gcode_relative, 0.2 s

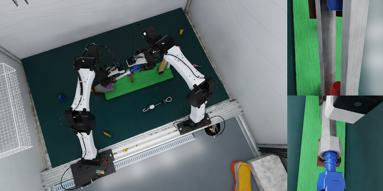R 380 -94 220, 11 58 -81, 99 4 16, 61. L 379 54 140, -14 -43 -89, -99 6 13, 29. Camera 9 12 1093, 23 -8 -97, -34 -94 0

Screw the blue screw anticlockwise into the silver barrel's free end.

T1 G91 G1 X-0.4 Y0.0 Z0.0 A-0.2 B-0.1 C-0.1 S61.7
T2 G91 G1 X0.0 Y0.0 Z0.0 A0.0 B0.0 C0.0 S0.0
